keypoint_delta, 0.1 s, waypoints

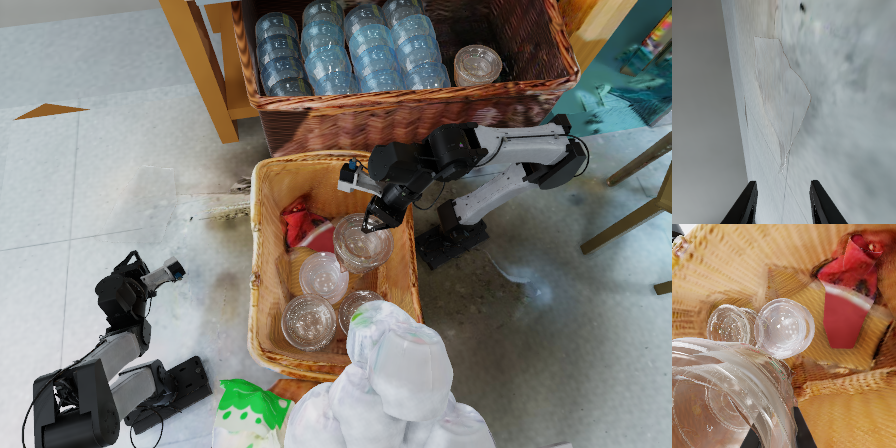R 65 805 330, -50 82 -28, 31 47 82, 18. L -490 1001 317, -27 44 86, 13 90 -42, 39. Camera 1079, 0 92 38, 100 0 0

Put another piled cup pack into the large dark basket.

R512466523486495518478481485 L499494503502496506502486505
